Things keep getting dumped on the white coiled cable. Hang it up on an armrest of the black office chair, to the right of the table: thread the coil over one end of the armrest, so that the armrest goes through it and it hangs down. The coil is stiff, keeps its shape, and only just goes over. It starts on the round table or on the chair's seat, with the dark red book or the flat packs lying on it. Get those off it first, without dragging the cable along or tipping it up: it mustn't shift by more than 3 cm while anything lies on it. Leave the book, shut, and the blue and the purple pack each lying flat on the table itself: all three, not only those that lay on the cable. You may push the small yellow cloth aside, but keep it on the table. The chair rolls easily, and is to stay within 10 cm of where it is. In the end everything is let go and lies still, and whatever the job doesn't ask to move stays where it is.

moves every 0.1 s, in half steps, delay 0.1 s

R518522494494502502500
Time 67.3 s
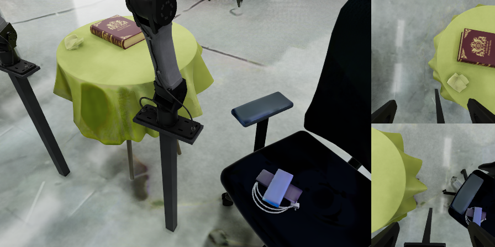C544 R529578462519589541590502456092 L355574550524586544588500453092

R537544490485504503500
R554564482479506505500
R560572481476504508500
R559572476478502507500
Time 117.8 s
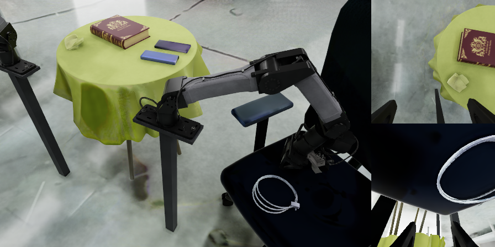C544 R587693401469594514464502407048 L355574550524586544588500453092

R499534481
R497536482
R497532482
R498526484
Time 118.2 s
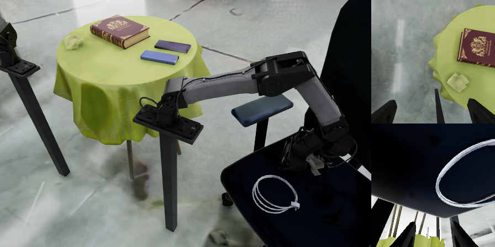C544 R587696400469594515464503407048 L355574550524586544588500453092

R499520486
R499518486
R499518486
R498518487
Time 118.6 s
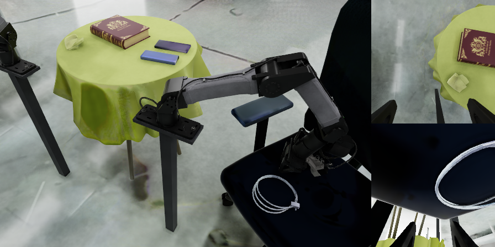C544 R588696400469594514465503406048 L355574550524586544588500453092

R496516488
R497510492
R499504496
hold
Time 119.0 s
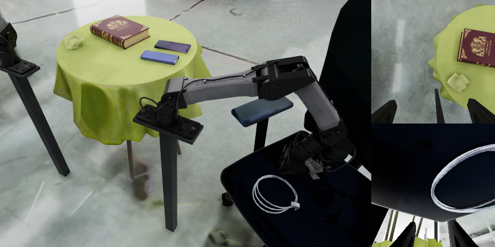C544 R587698398468594513466501406048 L355574550524586544588500453092

hold
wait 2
R501520502500500500490
R502544503500500500490
R501560502500500500494
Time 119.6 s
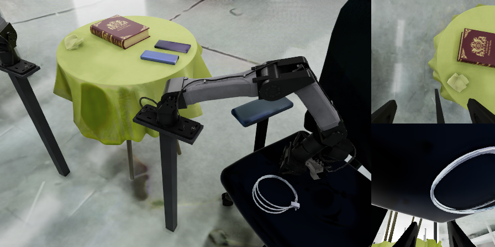C544 R588700398469594512466501406039 L355574550524586544588500453092

R497566502
R497552502
R504538502
R507524502
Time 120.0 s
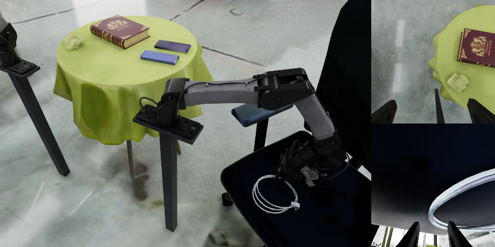C544 R587710398468594512466501406039 L355574550524586544588500453092

R507516502
R502510503
R500508503
R498506504
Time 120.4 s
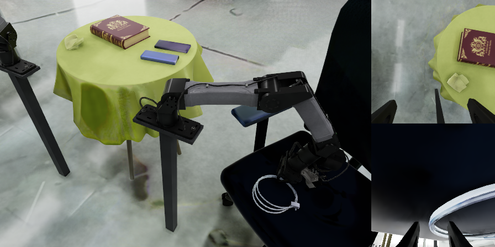C544 R588711398469594512466501406039 L355574550524586544588500453092

R498504504
R498504504
R498504504
R498504504500500500462
R497504502500500500462
R498502501500500500484
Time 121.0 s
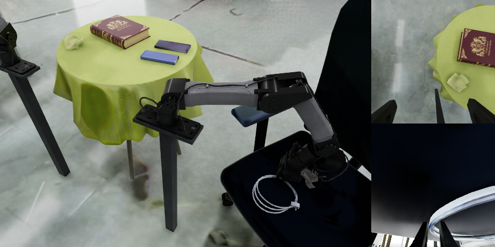C544 R588712398469594512466501406006 L355574550524586544588500453092

R498500501500500500495
R498500501500500500495
R498500501500500500495
R498480501
R497460500
R496420501
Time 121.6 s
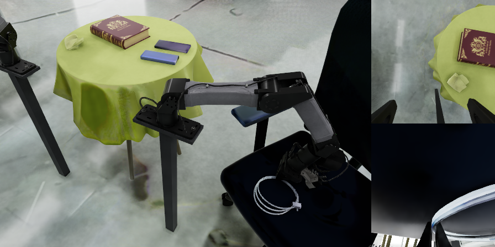C544 R587712398469594512466501406006 L355574550524586544588500453092

R500382500
R516388498
R528404497500500493495
R516434498
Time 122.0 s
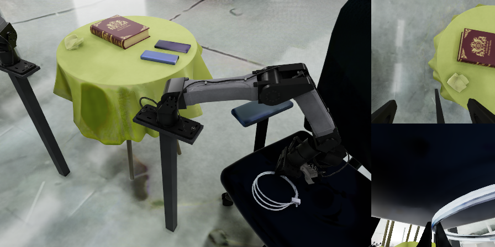C544 R587702398470595512466501406006 L355574550524586544588500453092

R498456501
R496462501
R496462501
R500464500
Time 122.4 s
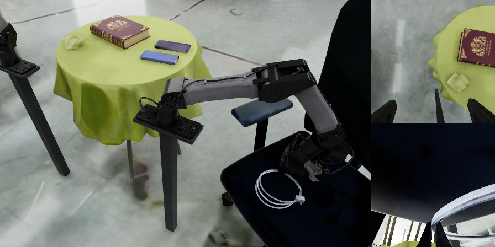C544 R586701398468594512466501406006 L355574550524586544588500453092

R504468499
R507478500
R503492500
hold
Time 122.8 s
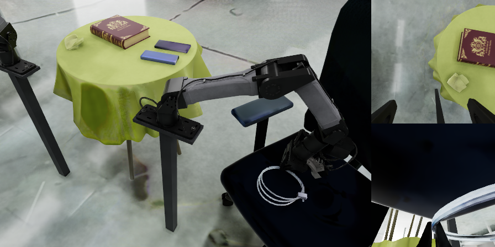C544 R588696398469594512466501406006 L355574550524586544588500453092

R497506500
R497506500
R498506501
R498506501
R498506501
R497504500
R498504501
R500504500
R500504500
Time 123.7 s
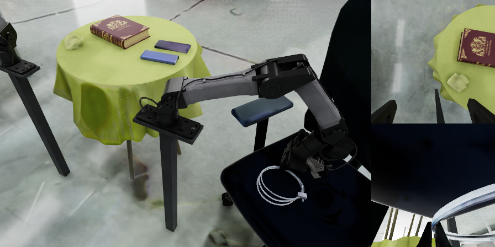C544 R587697398468594512466501406006 L355574550524586544588500453092

R502504499
R496492498504504499495
R489480496510510497495
R478462494518516497495
R484440489524522489495
R500424490527524480495
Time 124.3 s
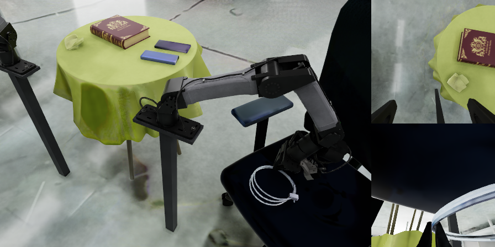C544 R579695397464591519461504408006 L355574550524586544588500453092

R506420495529526476495
R505426504529526476495
R499432508529524476495
R492436513529524476495
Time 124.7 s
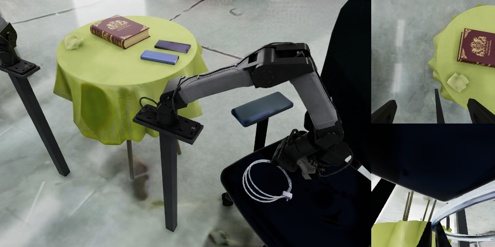C544 R575683395473590534450517415006 L355574550524586544588500453092

R493434515531526475495
R498432514529528471495
R501432514529528469495
R501434519527528470495
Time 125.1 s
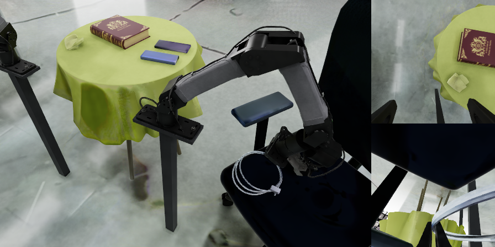C544 R568674397484586548441530425006 L355574550524586544588500453092

R503436520527528470495
R504438522526528468495
R503438525526528468495
R505440526525530467495
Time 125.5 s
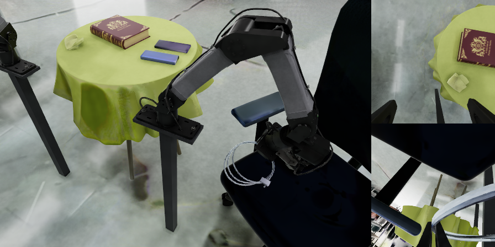C544 R563666400497581558436543436006 L355574550524586544588500453092

R507440527525530467495
R508444531525530467495
R511446532523530468495
R509452536525528469495
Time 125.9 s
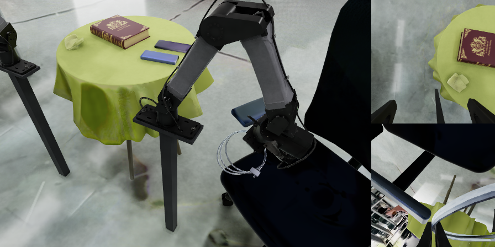C544 R557659405513575565434555449006 L355574550524586544588500453092

R510454537525528469495
R510460540523526471495
R510464540523524471495
R511468542520520470495
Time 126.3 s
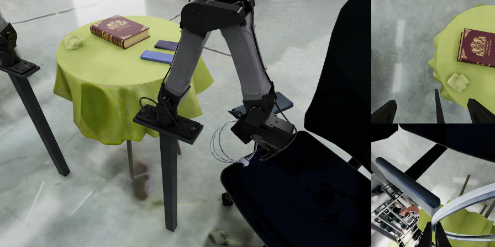C544 R552655412525568569433563462006 L355574550524586544588500453092

R512474543519518471495
R515478544516516471495
R518480541514512472495
R524482537511510472495
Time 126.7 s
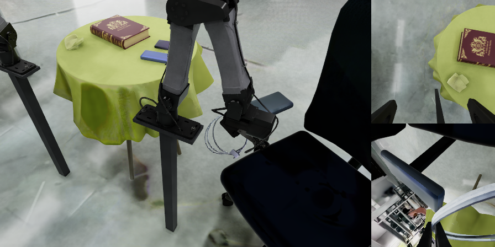C544 R547655419533563570433568470006 L355574550524586544588500453092

R528482531509508471495
R530482530509508471495
R530480527507508472495
R536476518507506472495
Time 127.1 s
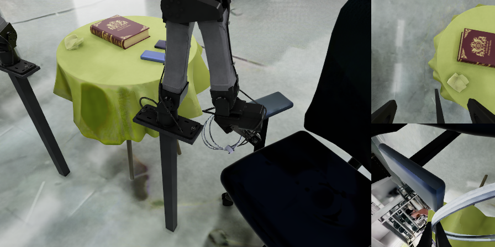C544 R545657424537561570435571473006 L355574550524586544588500453092

R538472514507504472495
R538472514504504472495
R530474517505502474495
R527474520504502475495
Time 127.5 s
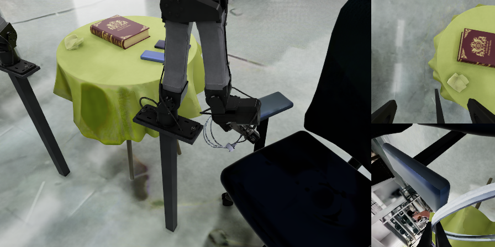C544 R546657427541559570438574475006 L355574550524586544588500453092

R532474516504504475495
R531472515503504473495
R533474508502504476495
R534474500501504477495
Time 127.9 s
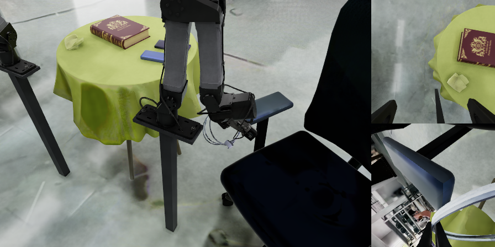C544 R545657430544556570439576476006 L355574550524586544588500453092

R535474497500502480495
R530478497500500480495
R527478500500500483495
R527478500500500483495
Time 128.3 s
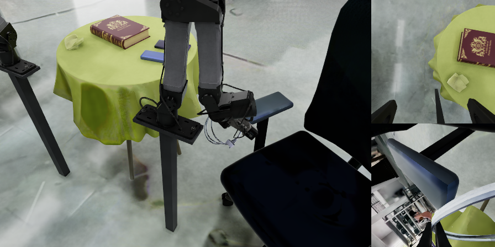C544 R547656429546556569441577477006 L355574550524586544588500453092

R524480499501500484495
R519484499501500487495
R513488501500498490495
R508492501501498494495
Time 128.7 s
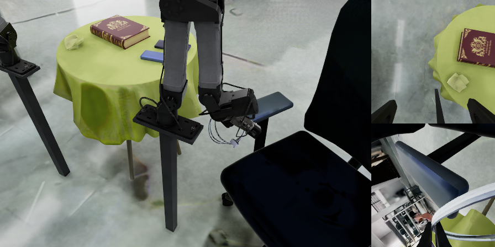C544 R549655429549554569445580477006 L355574550524586544588500453092

R504494502
R502496503
R501496502
R501496502
hold
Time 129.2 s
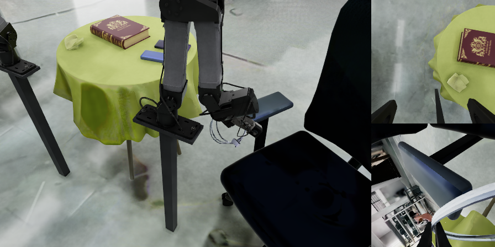C544 R549654429549553569446581477006 L355574550524586544588500453092

hold
hold
hold
R520500510499498498495
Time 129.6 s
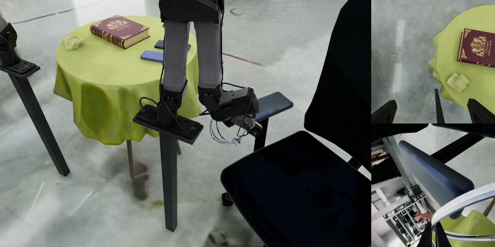C544 R549654429549552570446581477006 L355574550524586544588500453092

R537500520
R551502529499498496495
R559508526
R563512521494506499495
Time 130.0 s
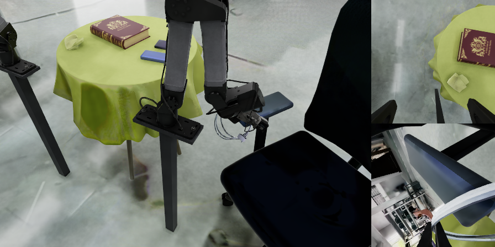C544 R555653435546550573450583475006 L355574550524586544588500453092

R563512515494510499495
R550514508494510499495
R540520503494512502495
R534522502495510504495
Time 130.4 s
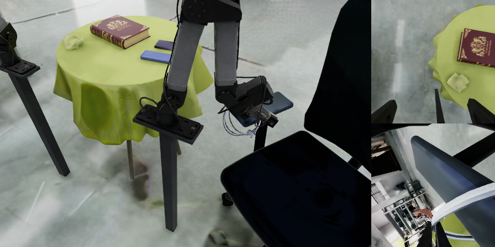C544 R562652439547549573451583475006 L355574550524586544588500453092

R535520504494510502495
R533518501496510501495
R525518497494510502495
R520524493494510502495
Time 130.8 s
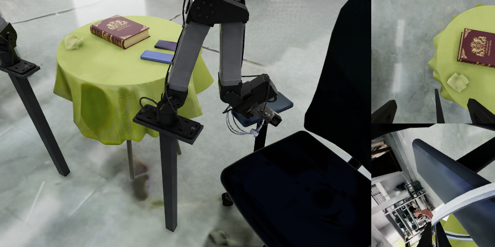C544 R565653441547549573451583475006 L355574550524586544588500453092

R518528494494508502495
R516534495494508502495
R516532495494508502495
R515524494494508499495
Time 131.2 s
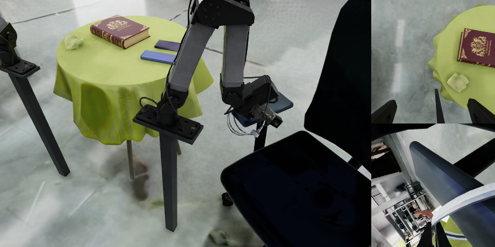C544 R566656441546550573449583475006 L355574550524586544588500453092

R514518492494508499495
R513516491494508499495
R510516490494508499495
R508518491494508499515
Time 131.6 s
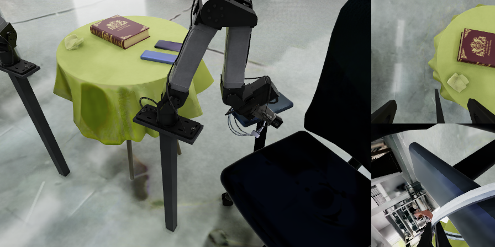C544 R567655441547549573450583476006 L355574550524586544588500453092

R508518491494508502515
R504516492494506502512
R504508495
R502504496
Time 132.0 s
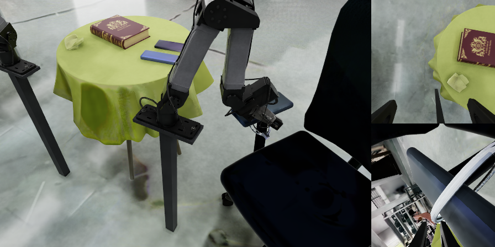C544 R568657440549551571450583475019 L355574550524586544588500453092

R500504500
hold
hold
hold
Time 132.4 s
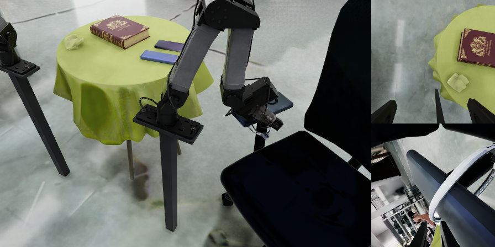C544 R568658440549552570449582475019 L355574550524586544588500453092

hold
R487488482
R476476468
R468462459498498507500
R459448461496496511500
R452446476491492524500
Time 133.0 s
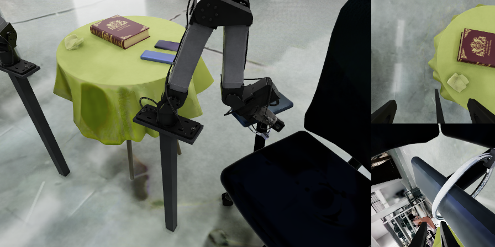C544 R568652434552553567449582475019 L355574550524586544588500453092

R449450485487490537500
R453450487485492543500
R447456482480496550500
R442484485485496543500
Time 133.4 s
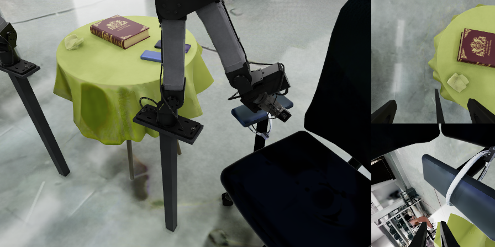C544 R568641432545562564442575468019 L355574550524586544588500453092

R445502489490498534500
R448516494495498526500
R462508496497498517500
R476500498497496510500
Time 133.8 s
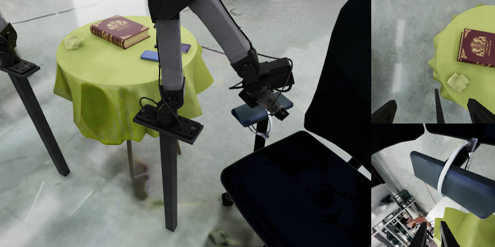C544 R563642431536570562432565466019 L355574550524586544588500453092

R482496496
R487494499
R494490499
R502492499
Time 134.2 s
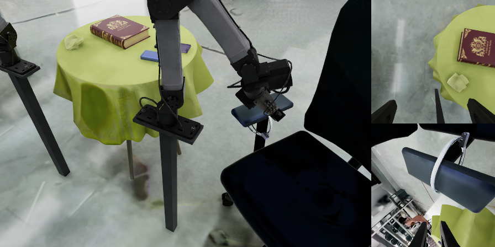C544 R560642431533571562431563464019 L355574550524586544588500453092

R503494498
hold
hold
hold
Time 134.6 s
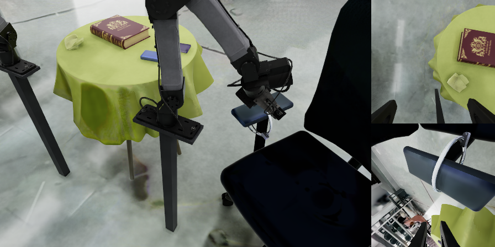C544 R560641431533571562432563463019 L355574550524586544588500453092

hold
hold
hold
hold
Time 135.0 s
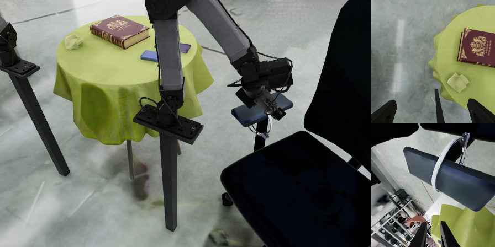C544 R560641431533571562432563464019 L355574550524586544588500453092

hold
hold
hold
hold
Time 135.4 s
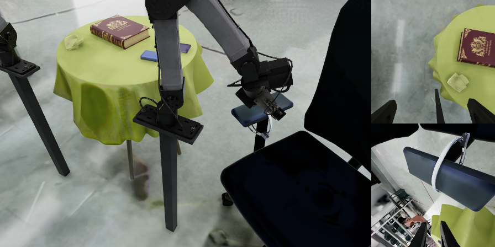C544 R560641431533571562432563464019 L355574550524586544588500453092

hold
hold
hold
hold
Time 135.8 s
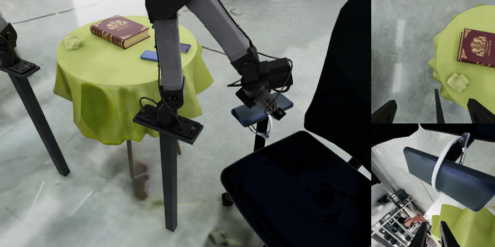C544 R560641431533571562432563464019 L355574550524586544588500453092

done
